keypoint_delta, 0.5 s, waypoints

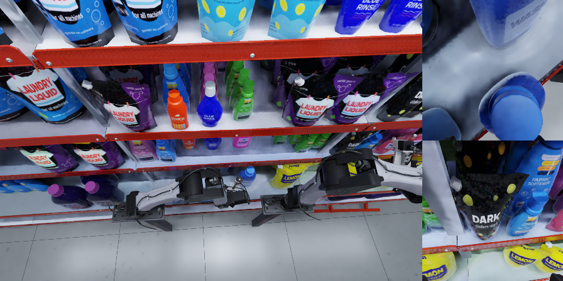R 605 713 294, 10 57 82, 99 -8 -7, 92. L 106 1129 271, 24 88 40, 80 6 -59, 55. Camera 941, 0 89 46, 100 0 0

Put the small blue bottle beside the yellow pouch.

R500500500500500500500500500 L479506460547433563551440555
